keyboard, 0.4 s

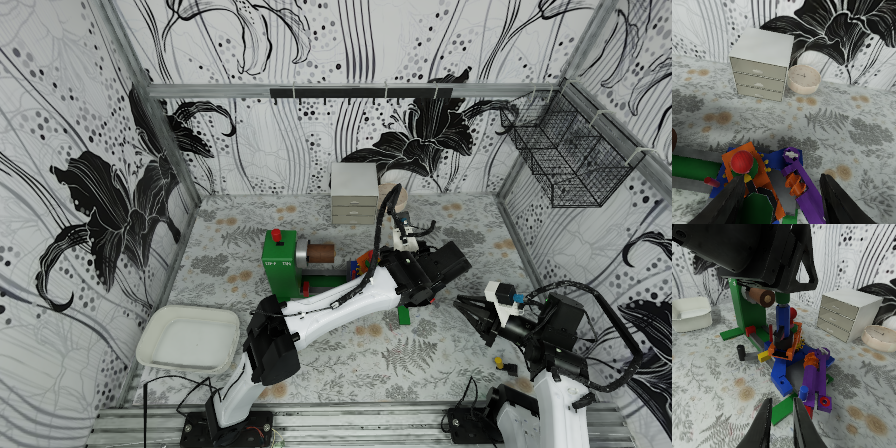R 282 670 331, -79 16 59, 60 -1 80, 18. L 147 626 451, -4 50 86, 98 -13 12, 54. Camera 884, 0 77 64, 100 0 0

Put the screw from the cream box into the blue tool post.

R> x1 L> a1 f1 s1
